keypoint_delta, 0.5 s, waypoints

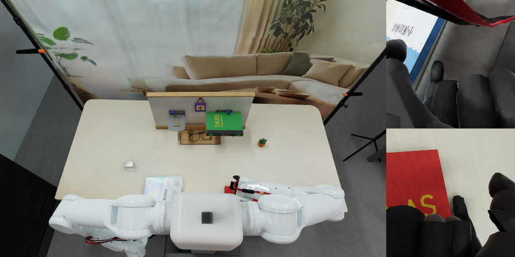R 206 1241 417, -34 46 82, -33 -87 36, 44, tips -15 -126 196, -12 -178 194, -20 -127 109, -5 -129 101, 11 -124 92. L -209 1258 260, 47 6 88, -1 100 -6, 37, tips -30 113 191, -29 158 187, -34 122 110, -15 126 104, -3 128 97. Camera 1277, -2 85 52, 100 2 0

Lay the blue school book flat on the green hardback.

R500500500498496502501504498t500501500i500500500 L502507524498490505498481498t501500500i500500500l500500500
